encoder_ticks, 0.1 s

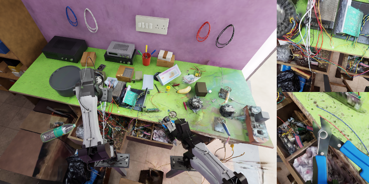R joints 26 41 14 -20 -8 -13, 193 -107 53, 53 42 -74, 66 -75 5, 24. L joints 14 78 99 -85 7 11, 274 278 302, 45 -1 -89, 2 -100 2, 92. Camera -157 48 983, 56 4 -82, 4 -100 -2
2349,2518,2202,1817,1953,1903,24,2207,2933,3169,1081,2125,2178,92

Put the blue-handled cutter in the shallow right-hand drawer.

2568,2655,2183,1903,2004,1975,0,2207,2933,3169,1081,2125,2178,92
